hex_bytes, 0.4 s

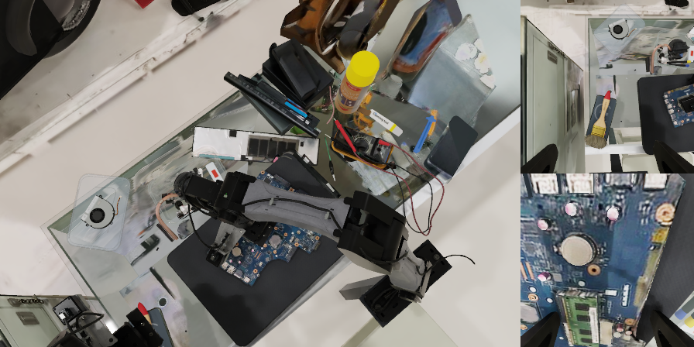R -33 1084 179, 4 100 -3, -85 5 53, 86. L -237 834 -45, -28 89 36, 79 0 62, 91. Camera 1133, 0 97 26, 100 0 0

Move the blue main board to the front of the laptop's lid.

83D7247AD8D38427FD11F800800800800800800001
